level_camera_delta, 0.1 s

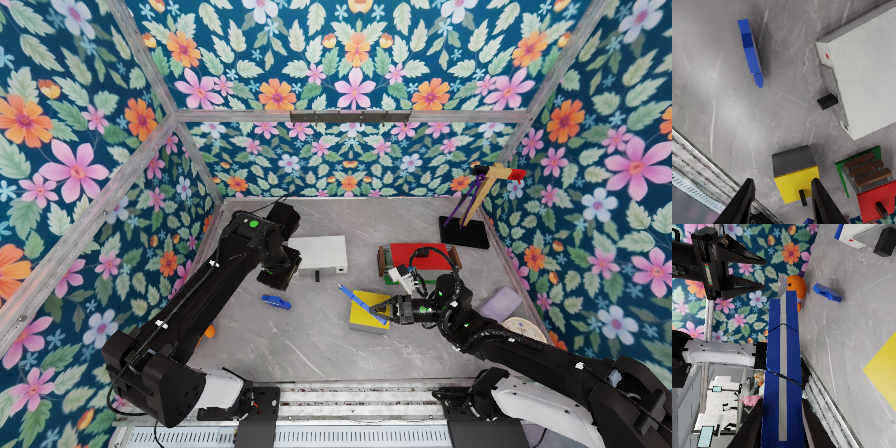R 99 621 225, -98 18 7, 20 94 28, 26. L -126 597 302, 10 99 12, 39 -15 91, 43. Camera 804, 0 77 63, 100 0 0

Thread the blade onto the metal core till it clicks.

R499497498501499501474 L470532498493493505500
